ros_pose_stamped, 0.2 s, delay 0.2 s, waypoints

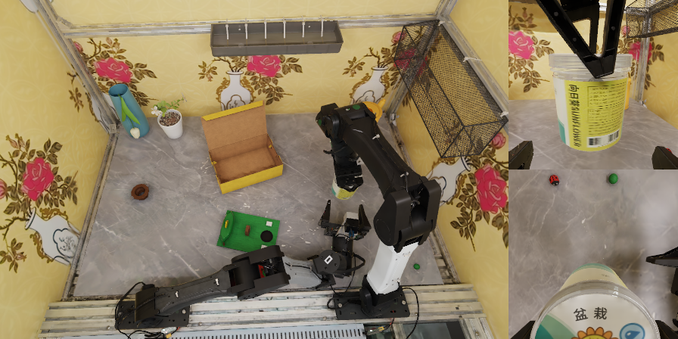R 319 -266 194, -2 -31 -95, -100 5 0, 80. L 254 -258 126, 95 -20 23, -20 -98 0, 87. Camera -122 11 919, 55 0 -84, -3 -100 -2
right_pose: {position: {x: 0.3193, y: -0.2659, z: 0.1938}, orientation: {x: 0.680, y: -0.716, z: 0.108, w: 0.116}}
right_gripper: {position: 0.0798}
left_pose: {position: {x: 0.2541, y: -0.2577, z: 0.1258}, orientation: {x: 0.618, y: -0.065, z: 0.779, w: 0.080}}
left_gripper: {position: 0.0870}

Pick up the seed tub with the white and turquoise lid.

right_pose: {position: {x: 0.3145, y: -0.2668, z: 0.1950}, orientation: {x: 0.687, y: -0.709, z: 0.100, w: 0.121}}
right_gripper: {position: 0.0728}
left_pose: {position: {x: 0.2910, y: -0.2643, z: 0.1373}, orientation: {x: 0.606, y: -0.067, z: 0.789, w: 0.072}}
left_gripper: {position: 0.0879}
